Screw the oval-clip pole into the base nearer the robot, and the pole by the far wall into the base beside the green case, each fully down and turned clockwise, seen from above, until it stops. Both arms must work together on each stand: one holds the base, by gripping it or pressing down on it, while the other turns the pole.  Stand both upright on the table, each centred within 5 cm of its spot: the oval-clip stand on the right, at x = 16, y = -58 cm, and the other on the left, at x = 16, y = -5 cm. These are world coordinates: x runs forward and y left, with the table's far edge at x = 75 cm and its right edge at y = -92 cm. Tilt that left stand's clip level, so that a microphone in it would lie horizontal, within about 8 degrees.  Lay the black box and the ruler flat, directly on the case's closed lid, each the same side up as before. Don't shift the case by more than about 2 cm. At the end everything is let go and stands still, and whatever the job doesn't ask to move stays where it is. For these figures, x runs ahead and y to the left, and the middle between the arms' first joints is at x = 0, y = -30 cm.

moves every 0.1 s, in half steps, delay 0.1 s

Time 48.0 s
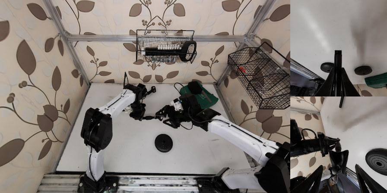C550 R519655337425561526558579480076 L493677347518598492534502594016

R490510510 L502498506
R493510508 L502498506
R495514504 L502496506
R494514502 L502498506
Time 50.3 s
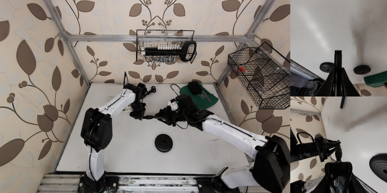C550 R516658340424559527555581480029 L494676348518598493534500594016

R502500496
hold
hold
hold
hold
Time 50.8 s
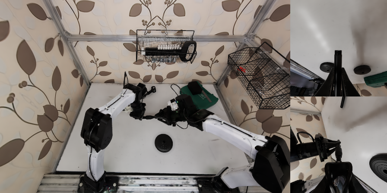C550 R516658340423559526555581480029 L494676347519598493534500594016

L500500500500500500530
L500500500500500500530
L500500500500500500524
R498492504
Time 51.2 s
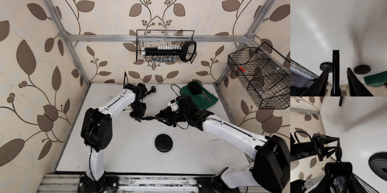C550 R517659338424560524556580478029 L494676348519598493534500594044

R496490505
R498490507
R498490507
R498490507
R498490507
R498490507 L493460500
R498490507 L484418505
R507488502519490488490 L485424504
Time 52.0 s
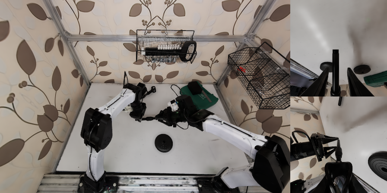C550 R517659339424560525556580478029 L493672349519598494534499594044

R514488499533476477490 L486456495
R530484493552456460490 L489498479488502504500
R541484484564440446490 L493504480490502503500
R550488477568426438490 L497504487494502502500
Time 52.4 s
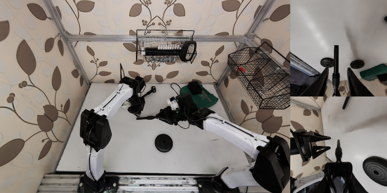C550 R519657340428564526568574504029 L492665349520598495533498594044

R557492472569418432490 L498504491
R560500467567412429490 L506506485504520492500
R564504466562408427490 L513506477512536483500
R566504465557402426490 L526506468529562473505
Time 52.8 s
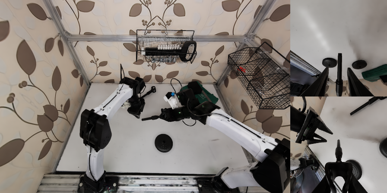C550 R525653338439576525573540555029 L491668346520598491539500592044

R565502463552400427490 L540492470547578459505
R565506463545396428490 L552484475563590454505
R566516462540394427490 L559484482572596450500
R568520461531390426490 L566486485580598454505
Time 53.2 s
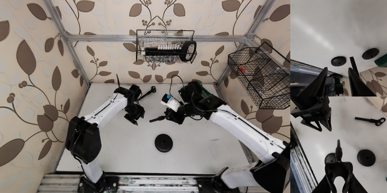C550 R532648336453585525544498590029 L493670337535594499568476569051

R567522459524388426490 L570488487586596454500
R567520459518384428490 L571484488593594457505
R567518456514382429490 L571478491598590457500
R566516455508380431490 L571472491605586463500
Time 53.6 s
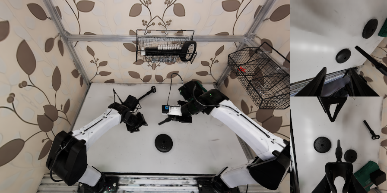C550 R540647334470593521488474596029 L498673329552585508582447522057

R568514453503378432490 L571468491610584463500
R560516454495390438490 L571464491616578467505
R556516455490404444490 L570462492620574466505
R544518459486434458490 L570458489625568470506
